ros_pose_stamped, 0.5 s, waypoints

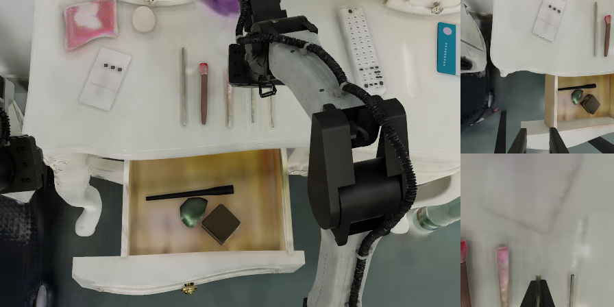R 452 -147 43, 30 -2 -95, -1 -100 1, 4. L 249 190 176, 47 -22 -85, 1 -97 26, 20. Camera -4 4 895, 34 -12 -93, -3 -99 11
right_pose: {position: {x: 0.4523, y: -0.1470, z: 0.0432}, orientation: {x: 0.988, y: -0.006, z: 0.152, w: 0.008}}
right_gripper: {position: 0.0036}
left_pose: {position: {x: 0.2490, y: 0.1897, z: 0.1762}, orientation: {x: 0.962, y: 0.037, z: 0.240, w: 0.126}}
left_gripper: {position: 0.0197}

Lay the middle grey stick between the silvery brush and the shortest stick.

right_pose: {position: {x: 0.4576, y: -0.1456, z: 0.0395}, orientation: {x: 0.987, y: 0.001, z: 0.162, w: -0.004}}
right_gripper: {position: 0.0000}
left_pose: {position: {x: 0.2486, y: 0.1904, z: 0.1769}, orientation: {x: 0.961, y: 0.035, z: 0.241, w: 0.129}}
left_gripper: {position: 0.0199}
